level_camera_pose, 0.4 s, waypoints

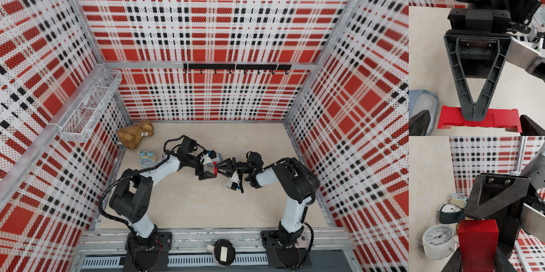R 76 741 414, -100 1 -1, -1 -100 1, 33. L 60 741 413, 86 51 1, 2 -1 -100, 90. Camera 888, 1 77 64, 100 -2 0
R519685353400501499499400501033 L515685353586551501502499400090

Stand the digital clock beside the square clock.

R519685353400501499499400501000 L515685353586551501502499400051
